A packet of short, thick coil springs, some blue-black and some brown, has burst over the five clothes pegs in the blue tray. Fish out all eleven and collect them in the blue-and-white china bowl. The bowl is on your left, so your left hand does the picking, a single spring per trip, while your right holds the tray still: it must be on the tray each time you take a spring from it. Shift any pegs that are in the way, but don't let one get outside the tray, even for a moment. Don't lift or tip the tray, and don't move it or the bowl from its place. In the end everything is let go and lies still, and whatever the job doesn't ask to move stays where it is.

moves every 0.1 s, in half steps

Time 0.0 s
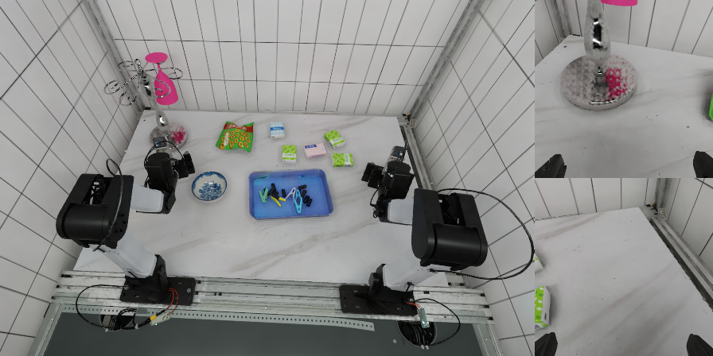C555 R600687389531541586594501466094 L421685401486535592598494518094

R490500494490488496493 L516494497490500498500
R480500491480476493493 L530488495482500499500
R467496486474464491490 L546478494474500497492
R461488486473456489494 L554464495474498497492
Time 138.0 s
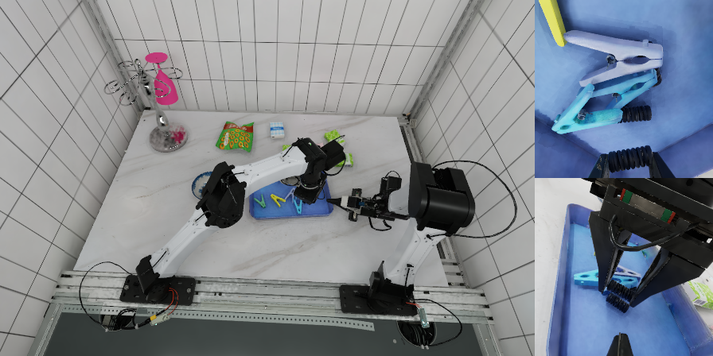C555 R549695364407518531521455587000 L537698366514599506551488585030

R504522500494504490500 L500508500
R504522500494504490500 L500508500
R504522500494504490500 L500508500
R504522500494504490500 L500508500
R504522500494504490500 L500506500
R504522500494504490500 L500506500
R504522500494504490500 L500506500
R504522500494504490500 L500506498
R504522500494504490500 L484480501500510502500
R504522500494504490500 L466454504502520504500
R504522500494504490500 L438446507502526506500
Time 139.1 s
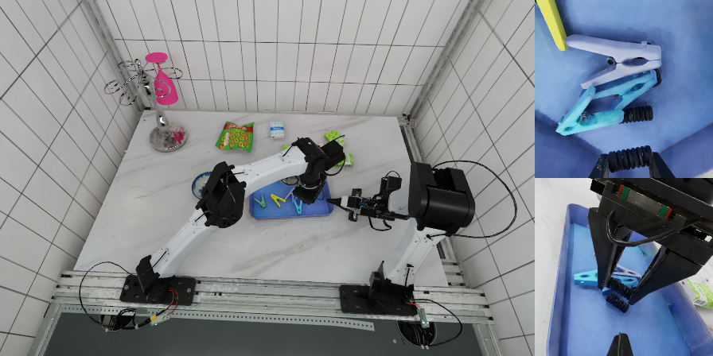C555 R549695364407518531521455587000 L536697366513599505555488582030

R504522500494504490500 L416440512504528506500
R504522500494504490500 L405446515504526504500
R504522500494504490500 L407460516506526502500
R504522500494504490500 L413476518506528502500
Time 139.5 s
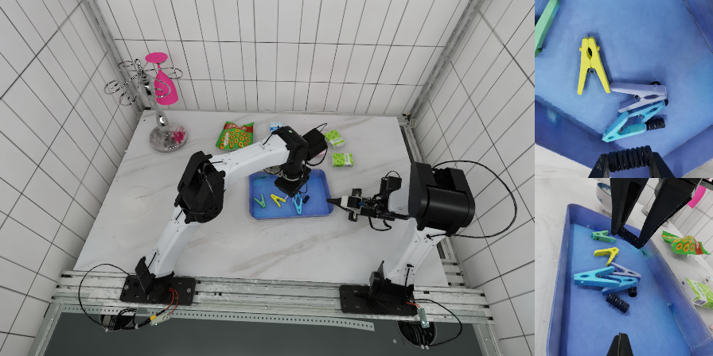C555 R549695364407518531521455587000 L521690367511599505564489576030

R504522500494504490500 L417488516506528502500
R504522500494504490500 L419488518506528502500
R504522500494504490500 L415488518506528502500
R504522500494504490500 L417484518508528500500
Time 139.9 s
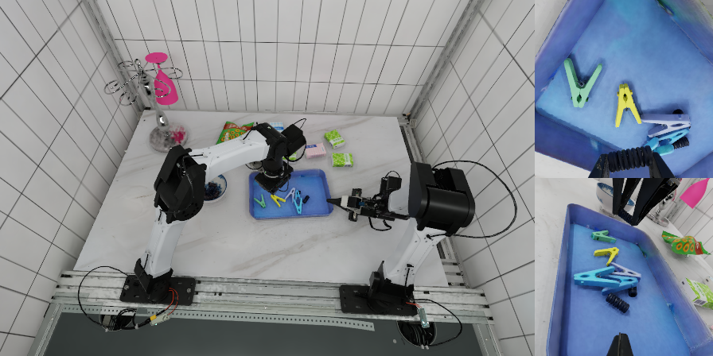C555 R549695364407518531521455587000 L507689369509600505573491568030

R504522500494504490500 L415482518508530500500
R504522500494504490500 L415482518506530502500
R504522500494504490500 L417484518506530502500
R504522500494504490500 L415488516506530502500
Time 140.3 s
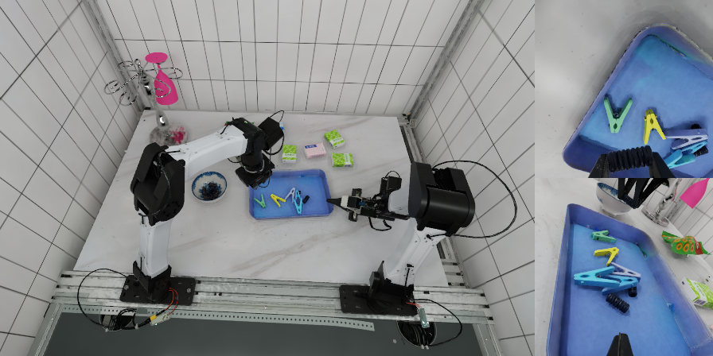C555 R549695364407518531521455587000 L493686372508599506580490559030

R504522500494504490500 L410492512504530504500
R504522500494504490500 L412490512504530504500
R504522500494504490500 L413490516504532504500
R504522500494504490500 L413494518504532504500
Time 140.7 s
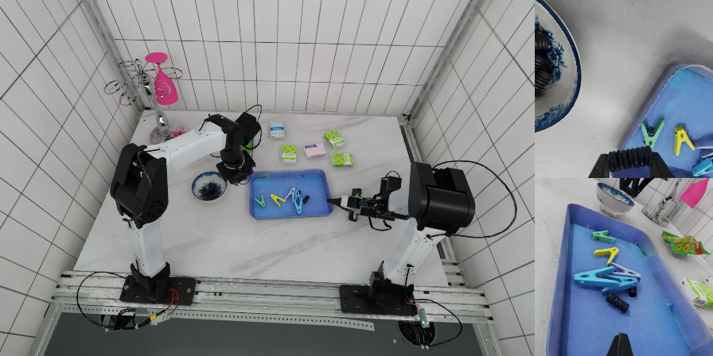C555 R549695364407518531521455587000 L478685374507600506587491549030

R504522500494504490500 L415496520504532504500
R504522500494504490500 L415500524504532504500
R504522500494504490500 L417500526504532504500
R504522500494504490500 L419502528504532504500
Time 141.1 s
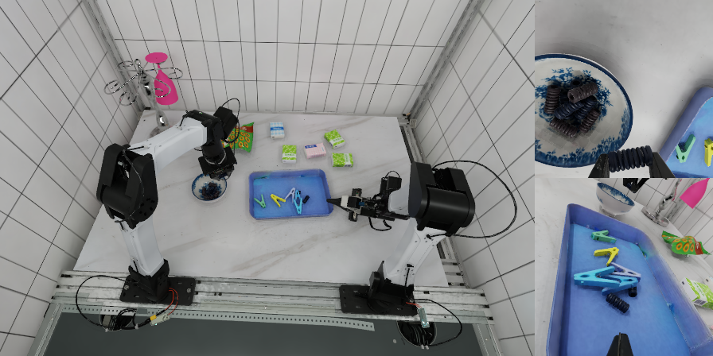C555 R549695364407518531521455587000 L464685379505600507592493538030

R504522500494504490500 L431516523504532504500
R504522500494504490500 L447528517502530502500
R504522500494504490500 L463536512502528502500
R504522500494504490500 L473532511504524502500
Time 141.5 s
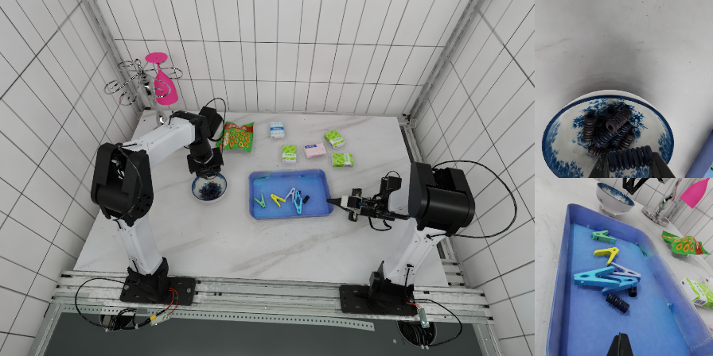C555 R549695364407518531521455587000 L455688381504600506596495527030

R504522500494504490500 L482526511504518500500
R504522500494504490500 L488528509502516500500
R504522500494504490500 L494528506502514502500
R504522500494504490500 L496532502500514502500
